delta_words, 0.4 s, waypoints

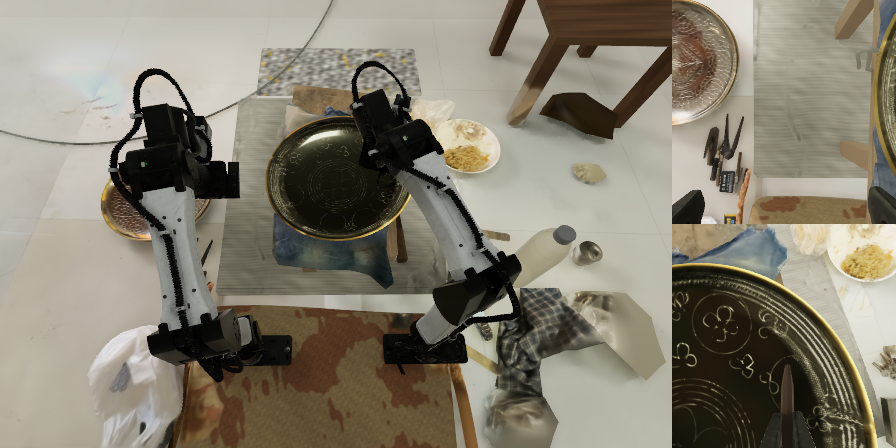R 121 640 501, 16 79 59, 96 1 -28, 7. L -242 628 418, 0 87 48, 100 -1 3, 94. Camera 1016, 1 89 46, 100 -1 0

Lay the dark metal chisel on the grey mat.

R right 110 up 6 away 30 tipaway 1 ccw 11 tipleft 2 close 7
